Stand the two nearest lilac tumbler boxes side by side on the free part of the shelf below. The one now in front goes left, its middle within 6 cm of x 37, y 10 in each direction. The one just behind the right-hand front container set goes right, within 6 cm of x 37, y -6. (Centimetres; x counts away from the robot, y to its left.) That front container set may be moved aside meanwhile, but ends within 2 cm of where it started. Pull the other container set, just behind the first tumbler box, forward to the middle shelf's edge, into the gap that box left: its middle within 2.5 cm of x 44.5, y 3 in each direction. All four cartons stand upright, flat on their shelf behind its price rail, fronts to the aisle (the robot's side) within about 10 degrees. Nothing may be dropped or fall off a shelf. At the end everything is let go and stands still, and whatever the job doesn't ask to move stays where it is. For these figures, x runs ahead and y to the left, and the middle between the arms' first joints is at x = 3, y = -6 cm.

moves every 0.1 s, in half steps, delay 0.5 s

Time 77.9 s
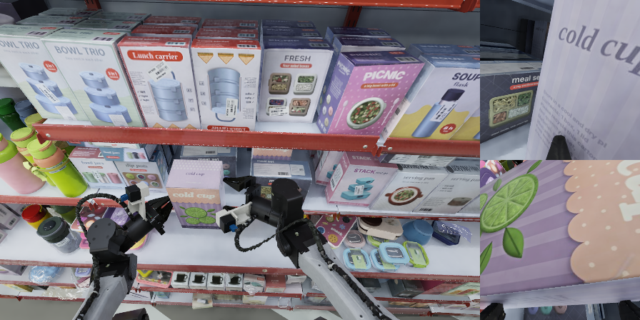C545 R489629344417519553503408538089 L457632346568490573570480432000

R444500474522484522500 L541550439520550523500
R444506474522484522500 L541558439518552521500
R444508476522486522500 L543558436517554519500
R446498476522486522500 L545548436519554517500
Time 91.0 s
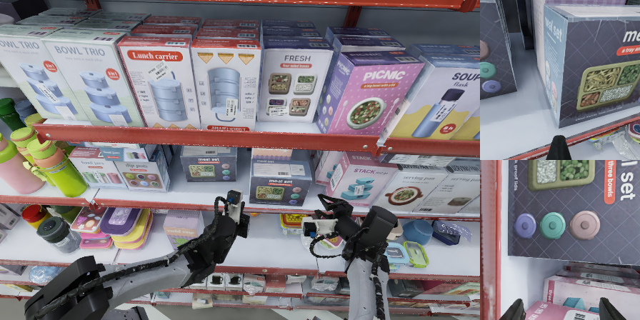C545 R563648351465530589499405532058 L505651353539521590592494462000

R485508559494502506500 L532498548500508500500
R473508542495498508500 L540498529500510498500
R459510517493492511500 L550496500500516496500
R450512502491488513500 L555494484500520496500
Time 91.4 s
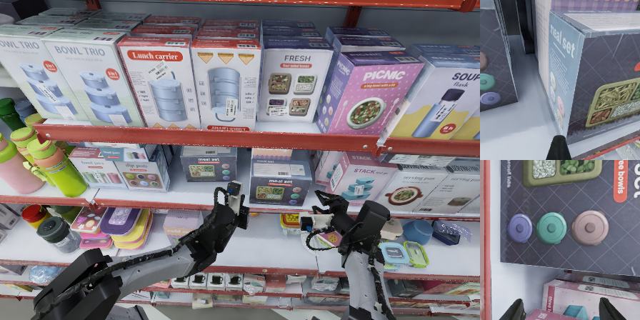C545 R562650357465530589500405533058 L505650361540521589592493461000

R435508489491488513500 L538492471500520496500
R414506481489484513500 L529490462500522496500
R390498474491484513500 L499490456500524496500
R367492466493482513500 L472488448500526496500
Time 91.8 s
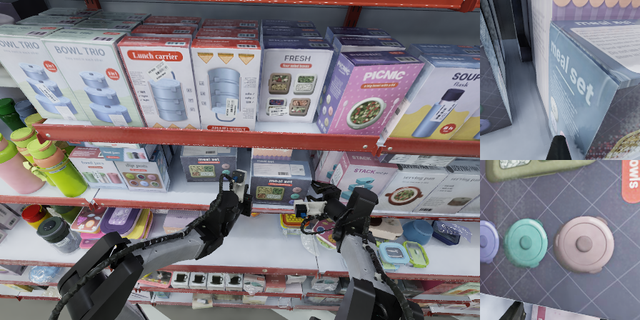C545 R560650366463530588500405533058 L509650370541521588591493459000

R379494467495480512500 L486488445500528496500
R384494473497482512500 L490486451500532496500
R388494483497486512500 L494486454502538496500
R378492483499484512500 L484486455502540494500
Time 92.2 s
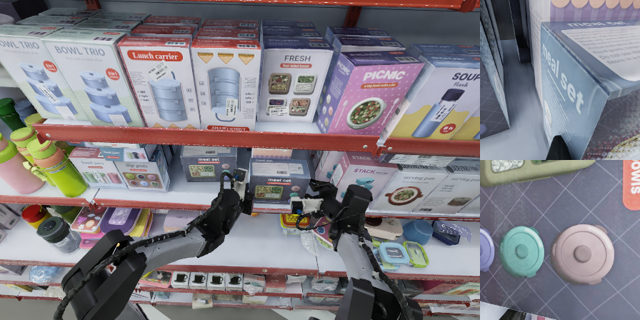C545 R557650368466532589502406534058 L508650370541522589591493460000

R370488484503484512500 L479486456502538494500
R375486486505486510500 L485486457502540494500
R375482488507486510500 L485484457504542494500
R403480487507486510500 L511482457504542494500
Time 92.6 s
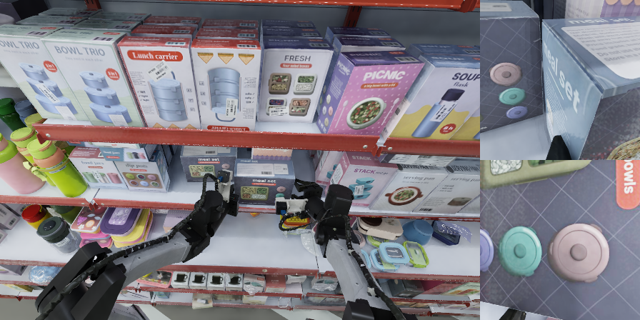C545 R545649366465533588501407536058 L495650369538523590593493463000

R403480489507484510500 L513482457504542494500
R395478492507484510500 L507480459506542494500
R373476494509482509500 L487480461505540492500
R391476494509482509500 L505480461505538492500
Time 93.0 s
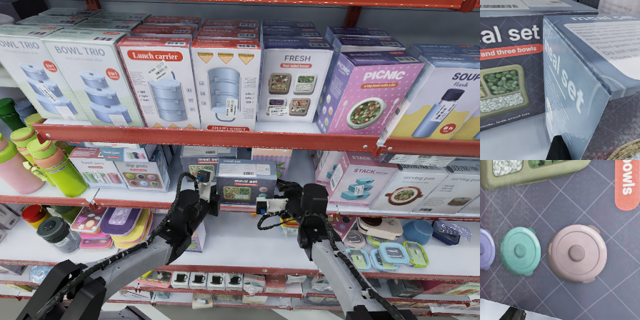C545 R530649366465535587502407538058 L481651369537524590593493463000

R395474494509484511500 L509478461508540493500
R391472494507484512500 L507478461508540493500
R371470492507480512500 L487478465508538493500
R389472491507480512500 L505476463508536493500
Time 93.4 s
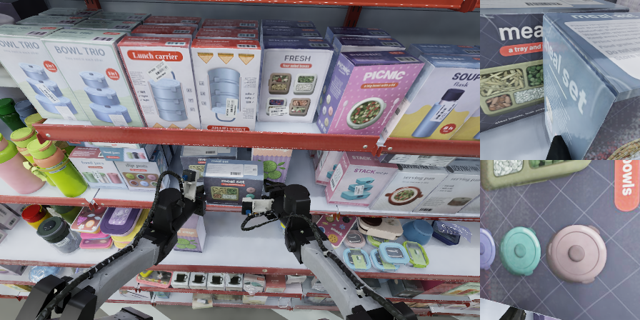C545 R520649366465535587502407537058 L470651370539525589592492462000

R393470488507482512500 L509476465508538493500
R395472488507482512500 L513476467510538493500
R385470487507480512500 L504476470510534493500
R403470485507480512500 L522474470510534493500
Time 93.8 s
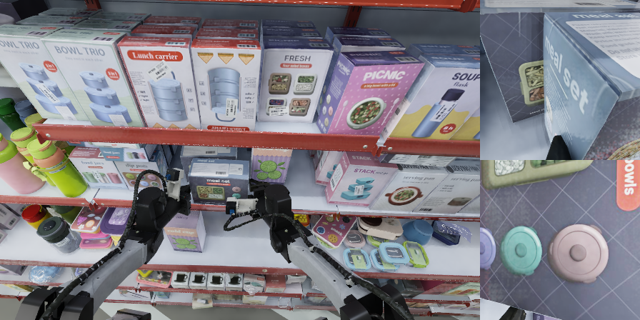C545 R508649367464534587501407537058 L459651370539525589592491462000

R415470487507480512500 L534474473510536493500
R421472484507480513500 L538474475510536493500
R416472482507480513500 L534474477510534493500
R418472482507480513500 L537474481510532493500
